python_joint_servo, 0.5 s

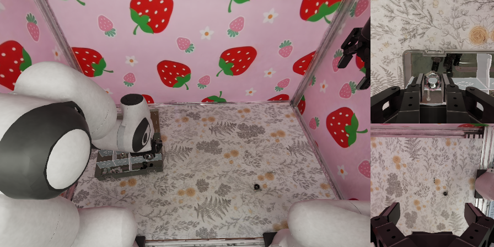R joints -4 -38 -6 -122 -4 84 35, 321 -385 519, 0 0 -100, -100 -1 0, 85. L joints 4 -8 -20 -163 -7 155 119, 353 216 107, 0 0 -100, -12 99 0, 22. Camera -114 53 866, 64 0 -77, -2 -100 -2
right.servo_j([-0.069, -0.670, -0.108, -2.131, -0.070, 1.464, 0.610])
right.gripper.move(0.085)
left.servo_j([0.068, -0.145, -0.340, -2.841, -0.116, 2.702, 2.069])
left.gripper.move(0.022)

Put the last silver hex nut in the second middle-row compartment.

left.servo_j([0.238, -0.059, -0.138, -2.773, -0.019, 2.717, 2.354])
left.gripper.move(0.000)
